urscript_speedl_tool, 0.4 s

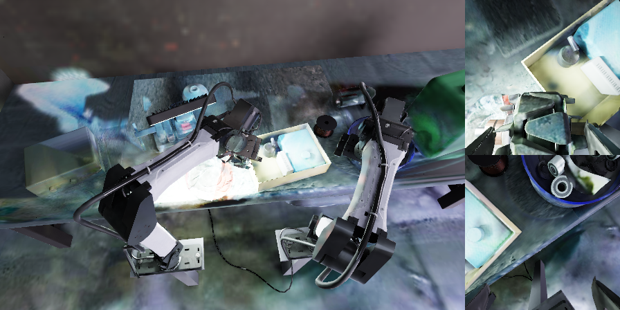R 350 646 396, 22 91 34, 87 -3 -48, 91. L 17 671 465, 21 85 49, 93 -3 -36, 79. Camera 854, -2 84 54, 100 2 0

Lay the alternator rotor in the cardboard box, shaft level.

speedl(in_tool([0.001, 0.001, 0.000, 0.00, 0.00, 0.00]), a=5) # right
rq_move(0) # right
speedl(in_tool([0.070, 0.139, 0.013, -0.72, -0.12, 1.13]), a=5) # left
rq_move(149) # left
